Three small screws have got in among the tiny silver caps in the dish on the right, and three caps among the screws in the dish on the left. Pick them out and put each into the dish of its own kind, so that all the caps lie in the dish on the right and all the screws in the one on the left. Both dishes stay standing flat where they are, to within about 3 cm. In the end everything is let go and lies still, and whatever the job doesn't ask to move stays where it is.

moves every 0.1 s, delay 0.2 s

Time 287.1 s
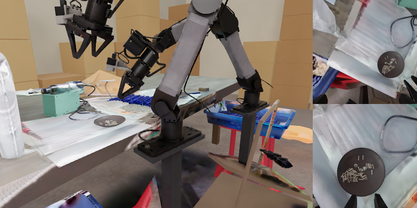C516 R468539433437576486480500598024 L448505396460591510523500597092

R564469558498522493500 L505517509499502499460
R569476561499525490500 L509533518497508495460
R573482563499527487500 L511542524495514494468
R577488563499529485500 L511549527493521491479
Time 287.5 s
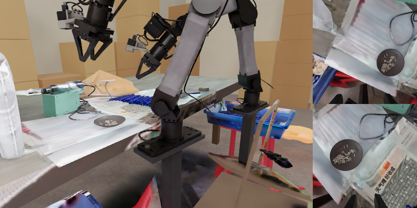C516 R484524448433574495498504600024 L451511399465593511528499596043

R579492563498529484500 L510554528491527488494
R582495563498530483500 L508558529491530487500
R584497562498530483500 L509561530491532486500
R586499560498529482500 L509555526494526490500
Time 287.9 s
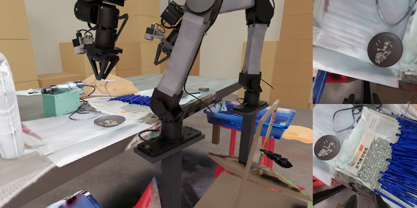C516 R503514466438578510525508597024 L456527407482598509550501586022

R588501559498528482500 L507548524497519494500
R588502557497527482500 L505537519500511498500
R588501554497525483500 L503529516501506499500
R586500551497522484500 L501518511502503500500
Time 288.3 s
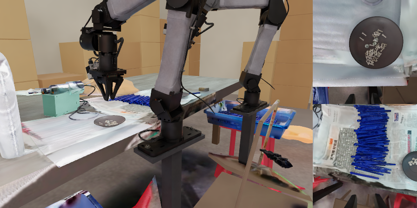C516 R524508485450584524553507585024 L459544414493600505568501573022

R584497547496518486500 L500511507
R575495538496512489500 L502507504
R565494530496506491500 L504506503
R550496517496500493500 L505506501
